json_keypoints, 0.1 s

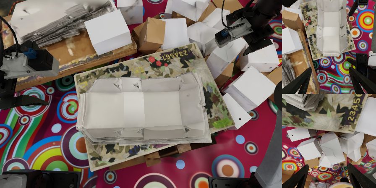R 458 -296 139, 3 1 -100, 90 43 3, 92. L 247 238 244, 6 -46 -89, -100 -6 -3, 92. Camera 93 2 615, 34 3 -94, 3 -100 -2
{"right": {"points": [454.1, -297.0, 258.5, 406.8, -320.4, 137.0, 508.2, -272.5, 140.1]}, "left": {"points": [239.9, 293.3, 350.5, 190.6, 234.7, 242.5, 302.5, 241.7, 245.8]}}

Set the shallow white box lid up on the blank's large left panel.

{"right": {"points": [460.6, -290.1, 251.8, 415.2, -319.1, 130.7, 511.6, -261.7, 132.9]}, "left": {"points": [239.7, 293.2, 350.1, 190.2, 234.0, 242.4, 302.2, 241.4, 245.4]}}
